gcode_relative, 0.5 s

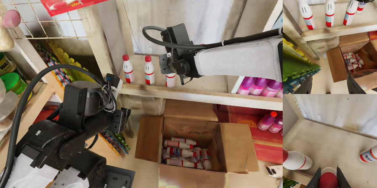R 431 68 620, 75 25 -61, 33 -94 2, 24. L 192 195 618, 76 -13 -64, -17 -99 0, 56. Camera -75 20 1043, 61 22 -76, 23 -97 -10

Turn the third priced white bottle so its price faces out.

T1 G91 G1 X-0.5 Y1.4 Z-0.9 A0.2 B0.0 C20.4 S13.5
T2 G91 G1 X0.0 Y0.0 Z0.0 A0.0 B0.0 C0.0 S57.4
